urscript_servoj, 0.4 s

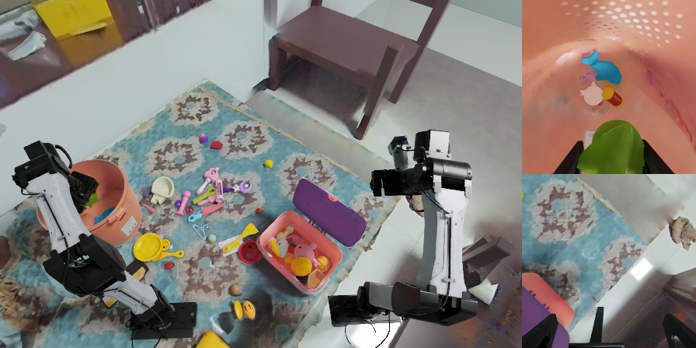R joints -13 77 98 -85 -5 -12, 273 -358 310, 45 -1 -89, 0 -100 1, 95. L joints 35 98 104 -80 0 -36, 296 517 242, 23 16 -96, 92 -35 16, 50. Camera -113 4 979, 54 -1 -84, -3 -100 -1
servoj([-0.2298, 1.3433, 1.7039, -1.4777, -0.0905, -0.2114]) # right
rq_move(0) # right
servoj([0.6059, 1.7052, 1.8210, -1.4033, 0.0015, -0.6231]) # left
rq_move(120) # left

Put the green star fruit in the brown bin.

servoj([0.6159, 1.6987, 1.8432, -1.3808, 0.0127, -0.6026]) # left
rq_move(232) # left
